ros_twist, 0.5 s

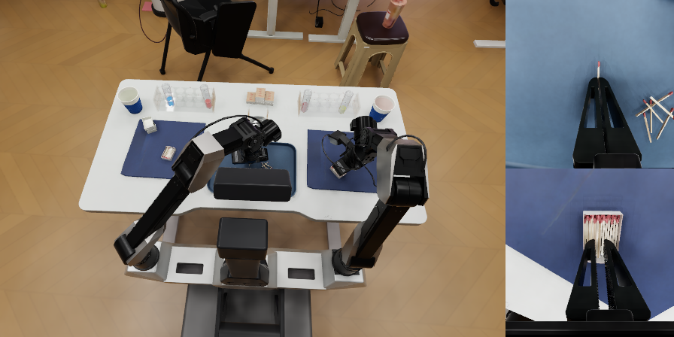R 293 -316 38, 18 14 -97, 59 -81 -1, 8. L 327 1 17, 32 6 -95, 15 -99 -2, 1. Camera -177 -21 909, 47 1 -88, 2 -100 1

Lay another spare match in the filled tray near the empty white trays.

right_twist: {linear: {x: 0.007, y: 0.095, z: 0.044}, angular: {x: -0.01, y: 0.00, z: 0.21}}
right_gripper: {position: 0.015}
left_twist: {linear: {x: -0.003, y: 0.053, z: 0.093}, angular: {x: 0.00, y: 0.01, z: -0.18}}
left_gripper: {position: 0.000}
